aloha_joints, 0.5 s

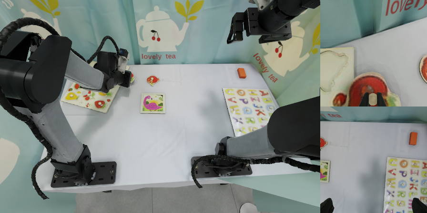R joints -13 78 99 -84 -7 -12, 279 -274 313, 47 1 -88, 1 -100 -1, 93. L joints -13 104 41 24 8 6, 419 108 39, 72 -31 -62, -39 -92 1, 11. Camera -104 3 580, 54 -6 -84, -6 -100 3
[-0.231, 1.815, 0.717, 0.418, 0.136, 0.103, 0.11, -0.232, 1.357, 1.726, -1.465, -0.120, -0.208, 1.00]

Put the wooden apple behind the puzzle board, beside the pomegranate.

[-0.323, 1.853, 0.678, 0.546, 0.021, 0.012, 0.00, -0.232, 1.357, 1.726, -1.465, -0.120, -0.208, 1.00]
